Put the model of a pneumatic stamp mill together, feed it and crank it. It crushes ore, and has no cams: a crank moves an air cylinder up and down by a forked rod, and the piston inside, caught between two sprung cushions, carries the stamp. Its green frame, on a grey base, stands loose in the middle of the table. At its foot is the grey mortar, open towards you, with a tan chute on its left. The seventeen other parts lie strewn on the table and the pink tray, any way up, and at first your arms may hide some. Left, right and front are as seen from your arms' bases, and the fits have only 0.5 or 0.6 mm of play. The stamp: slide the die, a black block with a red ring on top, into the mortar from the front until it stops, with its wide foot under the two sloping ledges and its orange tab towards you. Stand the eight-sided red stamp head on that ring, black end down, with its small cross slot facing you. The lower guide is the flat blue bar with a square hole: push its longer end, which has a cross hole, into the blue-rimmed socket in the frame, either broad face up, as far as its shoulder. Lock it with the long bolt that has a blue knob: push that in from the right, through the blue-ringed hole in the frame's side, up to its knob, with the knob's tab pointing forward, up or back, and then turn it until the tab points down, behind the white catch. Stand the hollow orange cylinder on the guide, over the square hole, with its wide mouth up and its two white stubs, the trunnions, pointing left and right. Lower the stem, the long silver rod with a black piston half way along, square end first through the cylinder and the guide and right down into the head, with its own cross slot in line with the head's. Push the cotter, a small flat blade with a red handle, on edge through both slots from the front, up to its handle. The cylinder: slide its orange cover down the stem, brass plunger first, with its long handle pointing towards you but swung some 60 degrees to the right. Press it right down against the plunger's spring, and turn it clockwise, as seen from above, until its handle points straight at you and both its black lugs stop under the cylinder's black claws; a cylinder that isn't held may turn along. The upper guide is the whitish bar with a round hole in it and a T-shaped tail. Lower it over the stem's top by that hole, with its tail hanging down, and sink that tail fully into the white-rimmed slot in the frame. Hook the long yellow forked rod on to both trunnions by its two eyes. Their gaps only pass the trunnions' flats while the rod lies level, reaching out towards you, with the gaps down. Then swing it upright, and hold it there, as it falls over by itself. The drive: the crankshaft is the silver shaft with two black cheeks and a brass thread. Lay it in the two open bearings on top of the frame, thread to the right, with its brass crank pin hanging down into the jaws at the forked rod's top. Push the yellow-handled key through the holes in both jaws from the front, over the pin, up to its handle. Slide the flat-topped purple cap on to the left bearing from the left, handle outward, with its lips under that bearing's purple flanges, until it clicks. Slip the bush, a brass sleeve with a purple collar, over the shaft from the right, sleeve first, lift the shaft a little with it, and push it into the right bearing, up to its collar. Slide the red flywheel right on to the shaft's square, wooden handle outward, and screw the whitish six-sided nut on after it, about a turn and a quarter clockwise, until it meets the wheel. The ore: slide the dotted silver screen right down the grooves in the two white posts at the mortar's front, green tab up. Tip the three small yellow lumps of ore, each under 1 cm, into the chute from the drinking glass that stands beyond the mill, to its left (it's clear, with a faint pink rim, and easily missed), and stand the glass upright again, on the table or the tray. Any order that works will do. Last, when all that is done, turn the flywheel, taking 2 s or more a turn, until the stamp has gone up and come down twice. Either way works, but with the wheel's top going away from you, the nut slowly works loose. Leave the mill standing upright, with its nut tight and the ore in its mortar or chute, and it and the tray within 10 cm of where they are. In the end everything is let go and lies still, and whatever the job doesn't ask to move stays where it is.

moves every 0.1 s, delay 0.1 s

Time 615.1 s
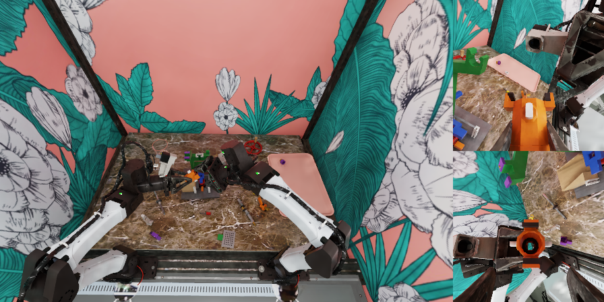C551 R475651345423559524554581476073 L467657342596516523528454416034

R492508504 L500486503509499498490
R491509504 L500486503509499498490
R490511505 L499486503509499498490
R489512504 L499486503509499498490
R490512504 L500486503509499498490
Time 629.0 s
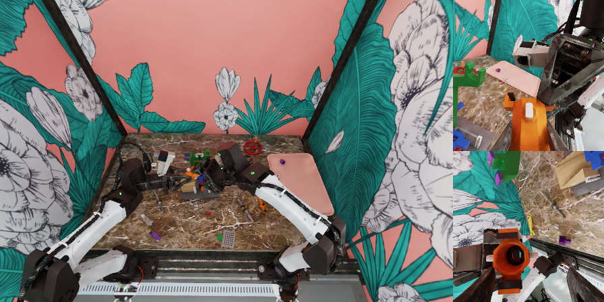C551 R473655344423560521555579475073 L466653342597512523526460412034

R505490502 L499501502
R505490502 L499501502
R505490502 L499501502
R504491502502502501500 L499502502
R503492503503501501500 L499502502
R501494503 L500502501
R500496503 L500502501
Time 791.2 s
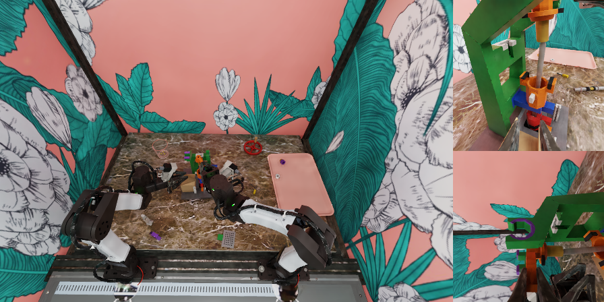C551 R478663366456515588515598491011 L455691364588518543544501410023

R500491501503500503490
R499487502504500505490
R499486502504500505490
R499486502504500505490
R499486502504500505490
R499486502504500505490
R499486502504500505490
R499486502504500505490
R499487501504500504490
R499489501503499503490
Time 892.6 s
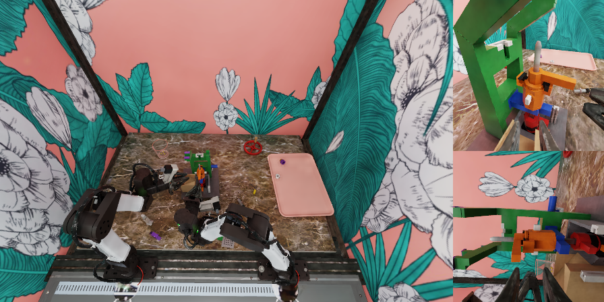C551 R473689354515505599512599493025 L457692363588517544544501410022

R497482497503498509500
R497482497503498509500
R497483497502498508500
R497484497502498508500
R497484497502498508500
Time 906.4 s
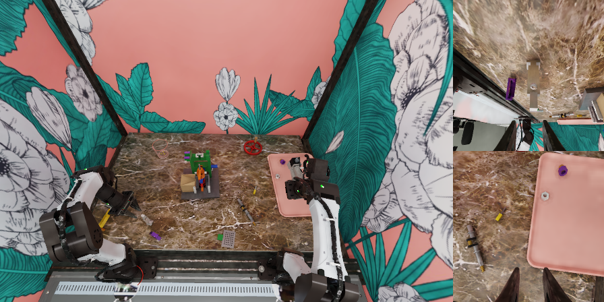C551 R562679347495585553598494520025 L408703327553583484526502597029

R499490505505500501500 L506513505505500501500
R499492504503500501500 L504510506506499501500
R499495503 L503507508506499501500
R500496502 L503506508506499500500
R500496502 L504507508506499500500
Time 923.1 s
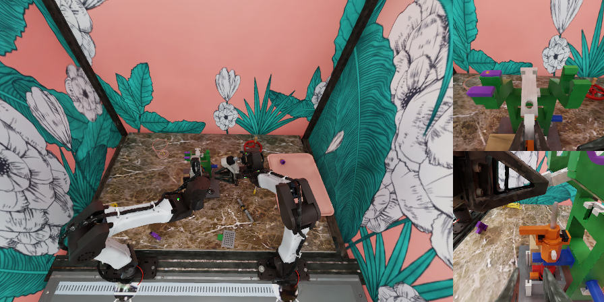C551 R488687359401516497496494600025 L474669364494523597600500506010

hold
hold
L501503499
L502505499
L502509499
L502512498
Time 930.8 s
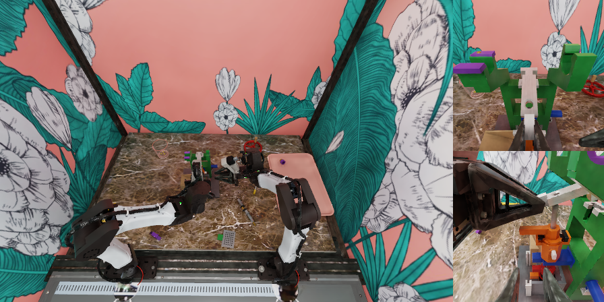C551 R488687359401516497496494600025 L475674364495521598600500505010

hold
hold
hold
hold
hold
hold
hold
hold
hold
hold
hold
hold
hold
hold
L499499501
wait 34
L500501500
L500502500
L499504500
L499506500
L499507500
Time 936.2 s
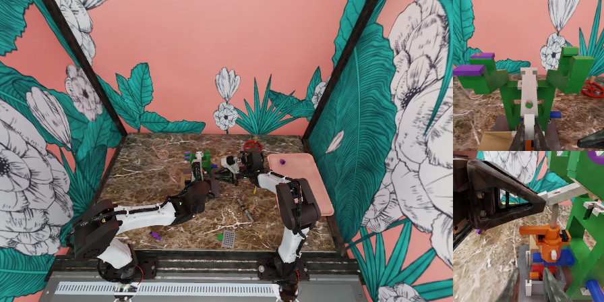C551 R488687359401516497496494600025 L475674364496520598600499504010

L499508500499499501491
L500507500
L500507500
L500507500
L500507500
L500507500
L500507500
L500507500
L500507500
L500506500
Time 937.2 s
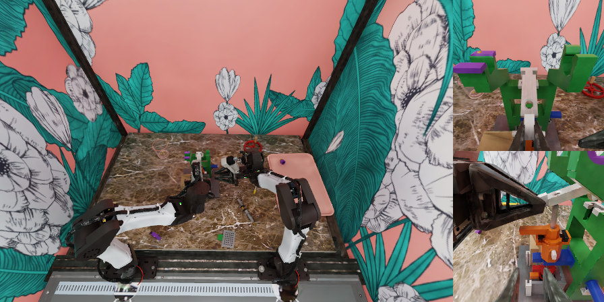C551 R488687359401516497496494600025 L475675364496520598600499504010

L499504500
L499502500
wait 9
L499501501
hold
L499501503
L499501503
L499501503
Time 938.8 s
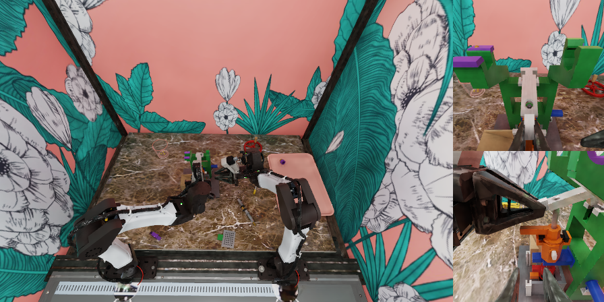C551 R488687359401516497496494600025 L475676364495521598600500505010

L500500503
L501499502
L501499502
L501499502
L501499502
L501498502
L501498501
L501498501
L501498501
L501498501
L501498501
L501498501
L501498501
L501498501
L502498501
L502498501
L502498501
L501498501
L501498501
L501498500
L501498500
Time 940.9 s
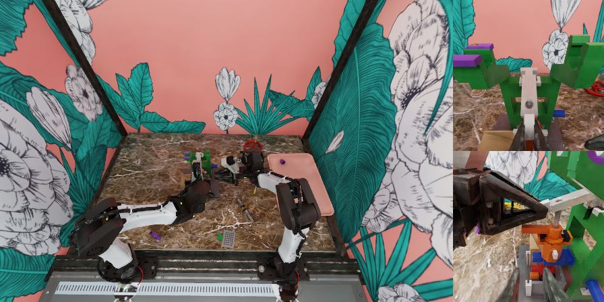C551 R488687359401516497496494600025 L475677365495521598600500505010

L501498500
L501498500
L501498500
L501498500
L501498500
L501498500
L501498500
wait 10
L501499500498500499491
L501498500496500499491
L501498500491500499491
L500496499488500499491
L499497498487501499491
L499500497487501499491
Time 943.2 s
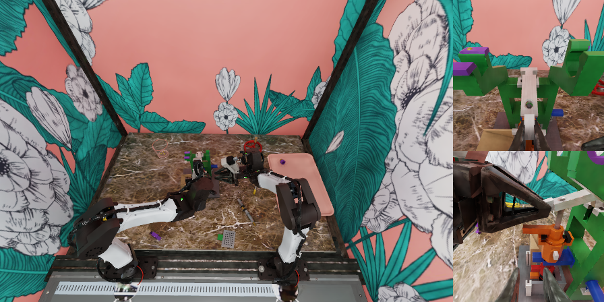C551 R488687359401516497496494600025 L476675366495527596600499506010

L496504496489500500491
L495505496491500501491
L494505496493500501491
L494505496494500502491
L494505497495500503491
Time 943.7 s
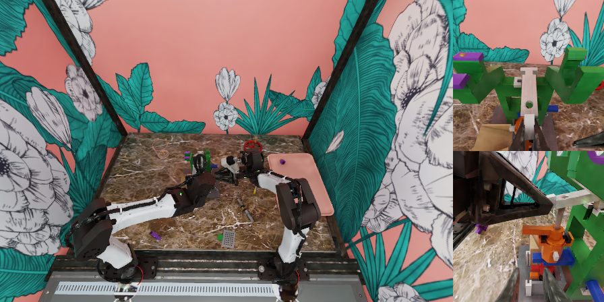C551 R488687359401516497496494600025 L476674366497535594600497505010

L494506497496499503491
L494506497496499503491
L494506497496499503491
L494506497496500504491
L494506497496500504491
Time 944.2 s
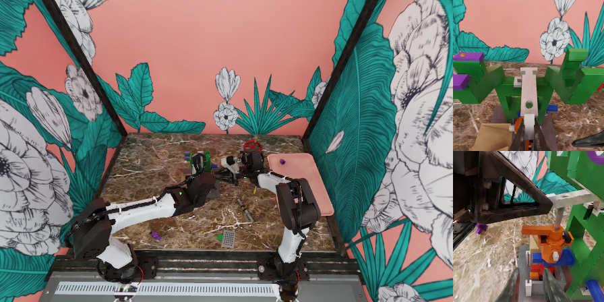C551 R488687359401516497496494600025 L476674366497536593600496505010

L494506497496500504491
L494506497496500504491
L494506497496500504491
L494506497496499504491
L494506497496500504491
L495506497496500504491
L495506497497500504491
L495506497497500503491
L494506497497500503491
L494506497497499503491
L494506497497500503491
L495506497497500503491
L495506497497500503491
L494506497497500503491
L494506497497499503491
L494506497499499504491
L494506497501499504491
L494507497505499504491
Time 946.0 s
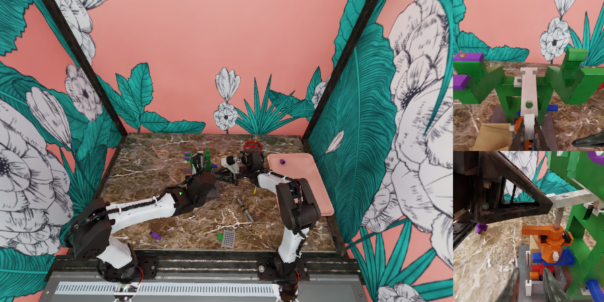C551 R488687359401516497496494600025 L476674366497536593600496505010

L494507498509499504491
L493506498510498504491
L493505498509498505491
L494504499507497504491
L495503499506497503491
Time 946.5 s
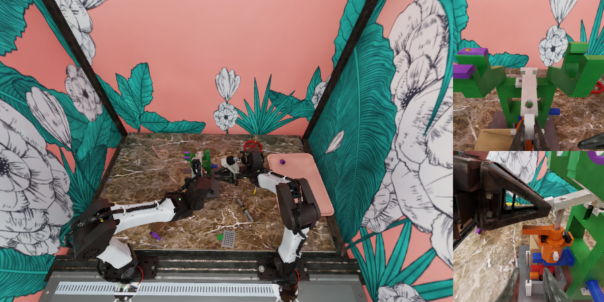C551 R488687359401516497496494600025 L475675366498527596600498503010

L496503499504497503491
L496504498503497503491
L496505498501497503491
L496507498500497503491
L496509498499497503491
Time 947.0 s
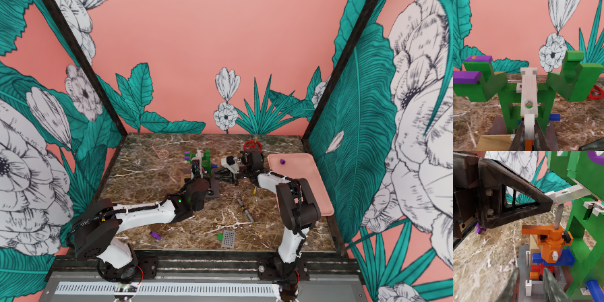C551 R488687359401516497496494600025 L475674366497522598600497503010

L496509498499498503491
L497509498499498503491
L497509498499498503491
L497509498499498503491
L497509498499498503491
L497509498499498503491
L497509498499498503491
L497507498499498502491
L498503499
L498501499
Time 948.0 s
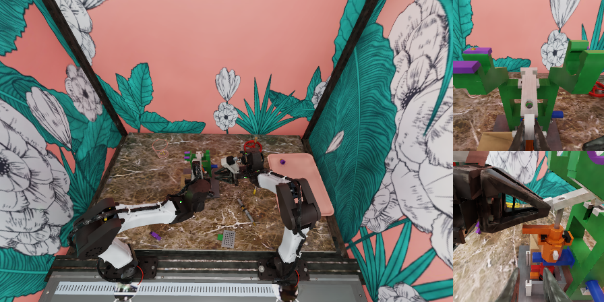C551 R488687359401516497496494600025 L475676365496522597600499505010

L498501499
hold
hold
hold
hold
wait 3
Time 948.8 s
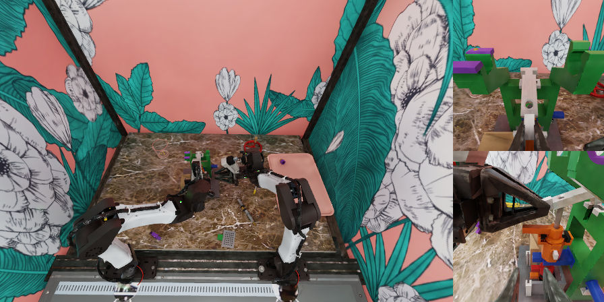C551 R488687359401516497496494600025 L475676365495522597600500505010

L499501500500500501491
L500502500
L500501500501500501491
hold
hold
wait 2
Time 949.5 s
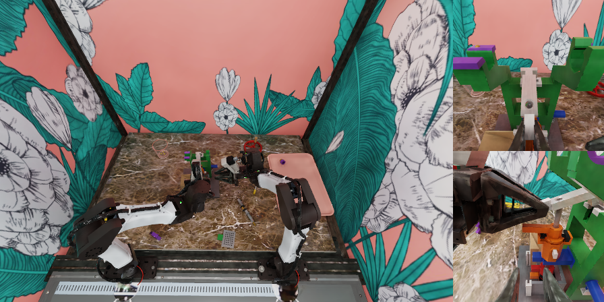C551 R488687359401516497496494600025 L474676365494522597600500506010

hold
hold
hold
hold
hold
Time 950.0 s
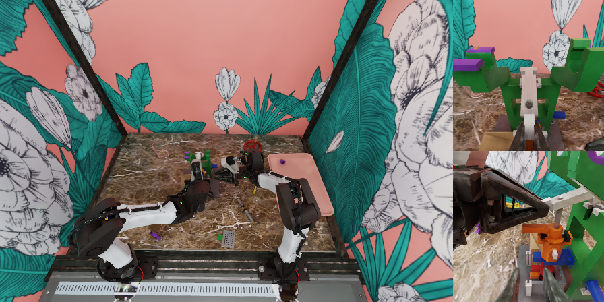C551 R488687359401516497496494600025 L475676365494521598600500506010

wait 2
L501499500
L502496499499501499491
L502496499
L502495498
L502495498
L502494498
L501492498501500499491
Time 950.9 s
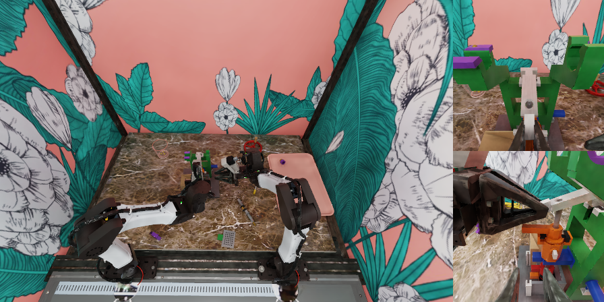C551 R488687359401516497496494600025 L475677365495522597600501505010

L501491498
L500490498
L500489498
L500488498
L500487498
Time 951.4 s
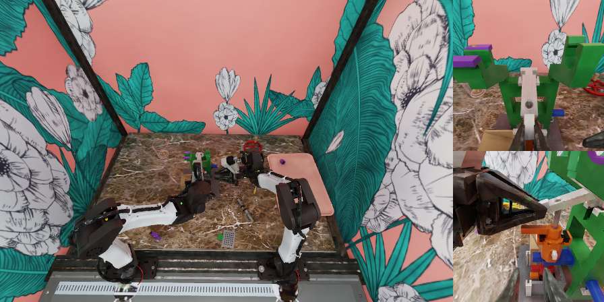C551 R488687359401516497496494600025 L475676364495521598600501505010

L500487498
L500488499
L499488499
L500488499
L500488499
L499488499
L499488499
L500488499
L500488499
L500488499
L500488499
L499488499
L500487500
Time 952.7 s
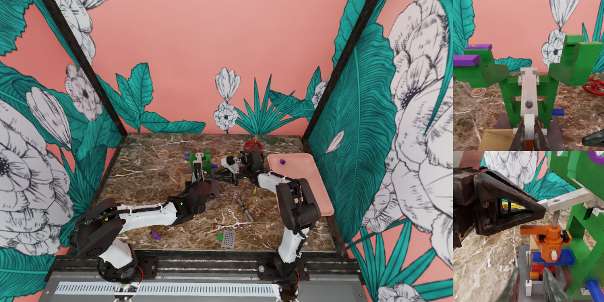C551 R488687359401516497496494600025 L475677364494522597600502505010

L500488500502500498491
L501490501
L500491501
L500491501502500497491
L500491501502500497491
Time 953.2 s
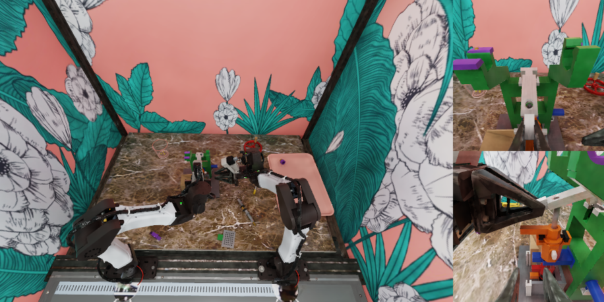C551 R488687359401516497496494600025 L475676364495522597600502505010

L500491501502500497491
L500491501502500497491
L500491501502500497491
L500491501502500497491
L500491501502500497491
L500492501
L501494501
L501497501
L501498501
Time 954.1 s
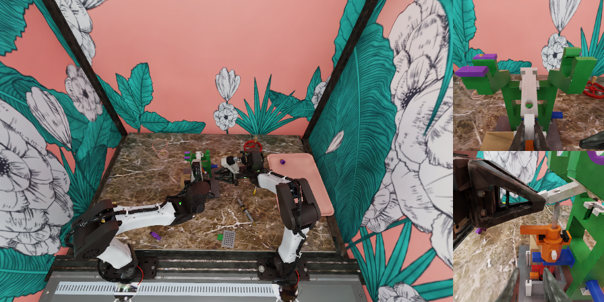C551 R488687359401516497496494600025 L475674364495520598600500505010

hold
hold
hold
hold
hold
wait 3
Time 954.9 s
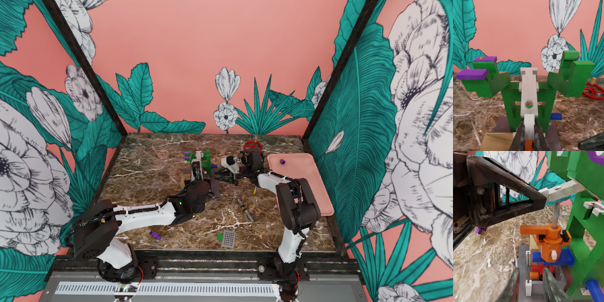C551 R488687359401516497496494600025 L475673364495520598600499505010

hold
L500502500
L500503501
L501503501
L501504501
L501504501
L501504501
L501505501
L502505500
L502505500
L502505500
L501505501
L501505501
L501505501
L501505500
L501505500
L502505500
L501505500
L501505500
L501505501
L501505501
L501505500
L502505500
L502505500
L501505500
L501505500
L501505501
L501505501
L501505500
L502505500
L502505500
L501505500
L501505500
L501505501
L501505500
L501505500
L502505500
L501505500
L501505500
L501505501
L501505500
L501505500
L502505500
L501505500
L501505500
L501505501
L501505501
L501505500
L501505501
L500506502
L500506502
L500506501
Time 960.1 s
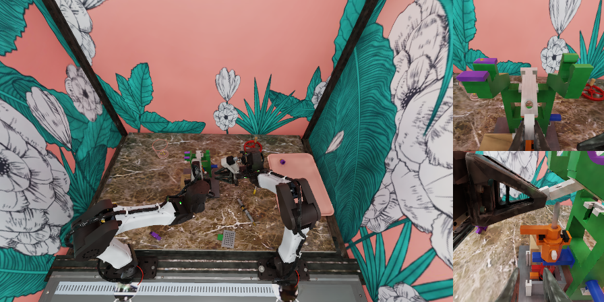C551 R488687359401516497496494600025 L475673364495519598600499505010

L501506501
L501507501
L501507501
L501507501
L501507501
L501507501
L501507501
L501506501
L501505500
L500504499
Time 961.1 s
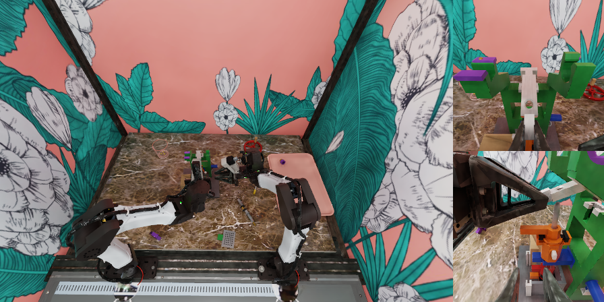C551 R488687359401516497496494600025 L475673364495519598600499505010

L500503499
L500503499
L500503499
L500503499
L500503499
L500503499
L500503499
L500503499
L499503499
L499503499
L499503499
L499502500
L499502500
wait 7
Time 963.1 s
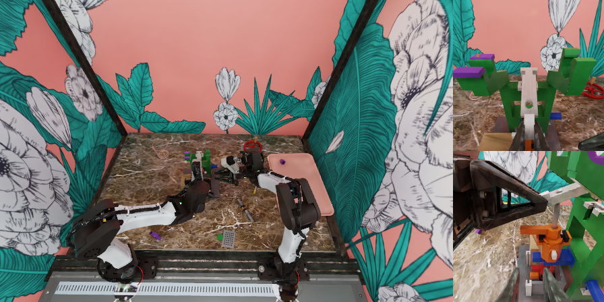C551 R488687359401516497496494600025 L475674364496520598600499504010

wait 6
L500501500
L500503500
L500504500
L501505500
L501505500
L501504500
hold
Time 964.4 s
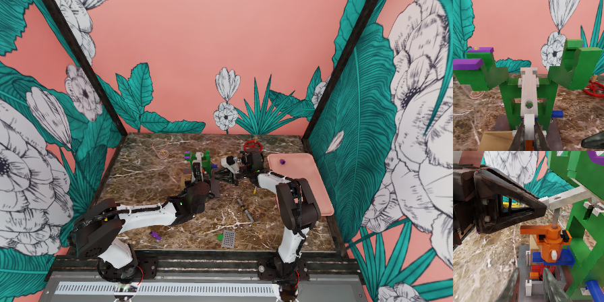C551 R488687359401516497496494600025 L475676364496520598600500505010

hold
hold
hold
hold
hold
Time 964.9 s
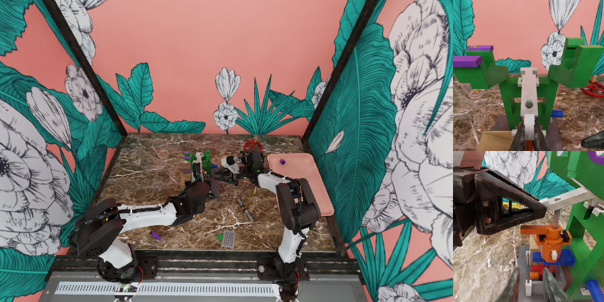C551 R488687359401516497496494600025 L475676364496520598600500505010

L500500500499500500491
L500500501
hold
L499500502
hold
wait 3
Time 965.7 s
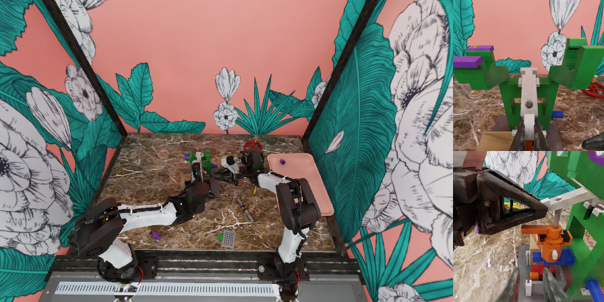C551 R488687359401516497496494600025 L475676365496520598600500505010

hold
hold
L501498500
L501497500
L501497500
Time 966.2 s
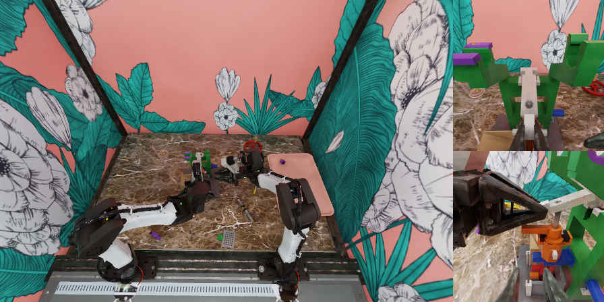C551 R488687359401516497496494600025 L475677365496521598600500504010

L501497500
L501497500
L501497500
L501497500
L501497500
L500497500
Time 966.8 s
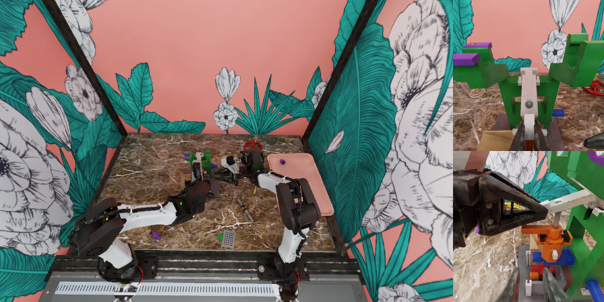C551 R488687359401516497496494600025 L475677365496521598600501504010

L500497500
L500497500
L500497500
L500497500
L500497500
L500497500
L500497500
L500497500
L500498500
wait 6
L500498500498499499491
L500498500496499499491
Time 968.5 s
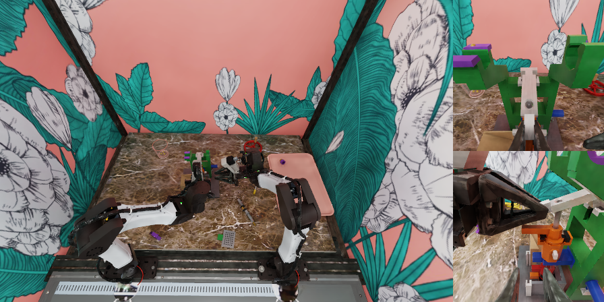C551 R488687359401516497496494600025 L475677365496521598600500505010

L500497500491500499491
L498499498488500500491
L498502497486501501491
L496506497486501502491
L495512497488501503491
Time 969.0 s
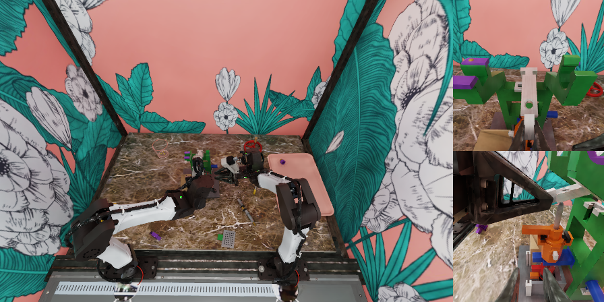C551 R488687359401516497496494600025 L476672366496529596600496505010

L495513496490501504491
L495511496492500503491
L497506497495500502491
L496506497496500503491
L496506498497501503491
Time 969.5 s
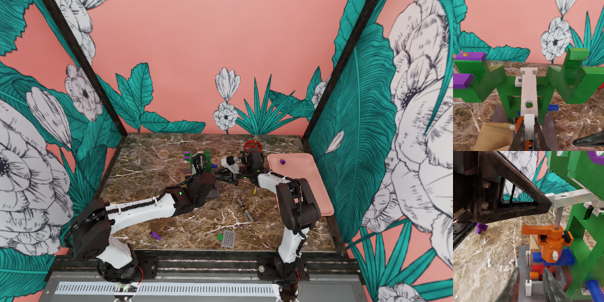C551 R488687359401516497496494600025 L476674366496536593600497505010

L496506498497501503491
L496506498497501503491
L496506498497501503491
L496506497497501503491
L496506497497501503491
L496506497497500503491
L496506498497500503491
L496506498497500504491
L496506498497500504491
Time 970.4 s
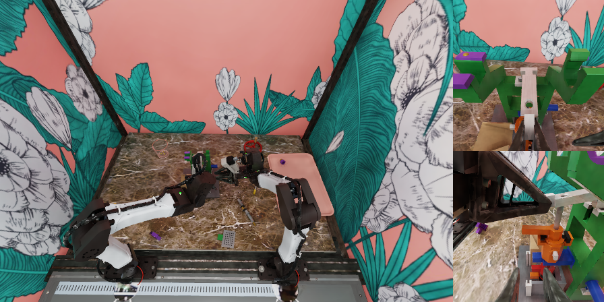C551 R488687359401516497496494600025 L476674366497536593600496505010

L496506498497501504491
L496506498497500504491
L496506498497500504491
L496506498497500504491
L496506498497500504491
L497506498497501504491
L497506498497500503491
L497506498498500503491
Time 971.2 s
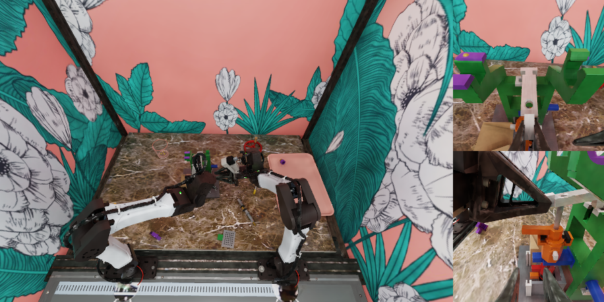C551 R488687359401516497496494600025 L476674366496537593600497505010

L497506498498500503491
L497506498498501503491
L497507498500500503491
L497507498501500503491
L496507498505500503491
L496508499509500504491
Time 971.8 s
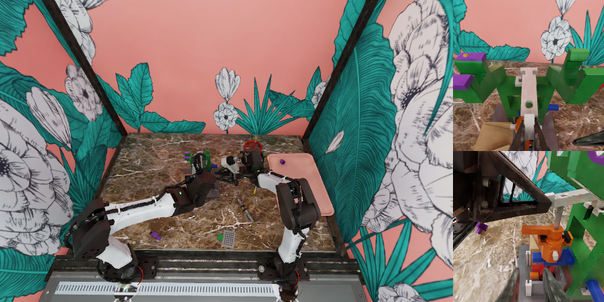C551 R488687359401516497496494600025 L476674366497536593600497505010

L495507499511499504491
L495506499510499504491
L496504499508498504491
L497503500506498503491
L498504499504498503491
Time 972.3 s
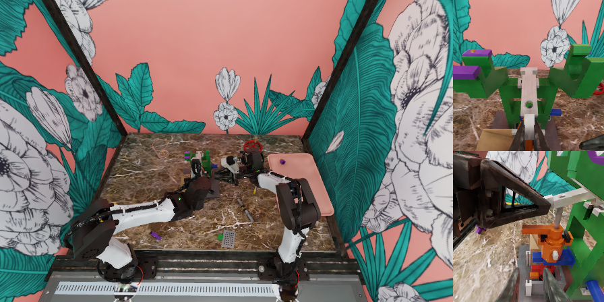C551 R488687359401516497496494600025 L475675365497527596600497504010

L498508499502498503491
L498511498501499504491
L498513498500499504491
L498514497500499504491
L498514498499499504491
